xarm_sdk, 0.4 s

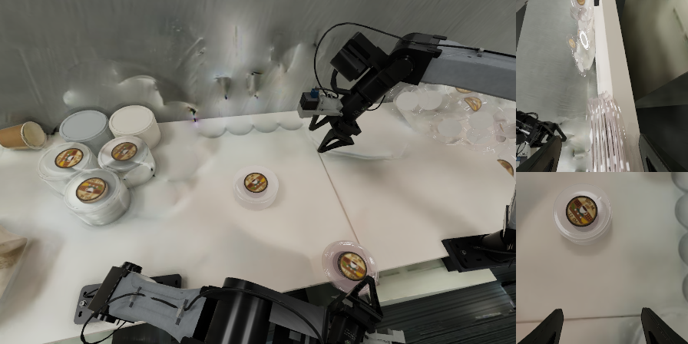R 285 -13 156, -2 48 -88, 100 1 -2, 73. L -40 -60 20, 75 -65 -9, -6 7 -100, 74. Camera -101 220 594, 55 -13 -82, -14 -99 7
right.set_servo_cartesian([284.7, -13.5, 155.8, -178.9, -28.6, 90.3])
right.set_gripper_position(677)
left.set_servo_cartesian([-39.7, -59.7, 19.8, -95.3, 0.9, -131.1])
left.set_gripper_position(681)

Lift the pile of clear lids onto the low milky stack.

right.set_servo_cartesian([283.7, -13.4, 159.6, -179.4, -29.1, 90.5])
right.set_gripper_position(680)
left.set_servo_cartesian([-38.3, -57.9, 22.0, -95.2, 0.9, -131.0])
left.set_gripper_position(556)
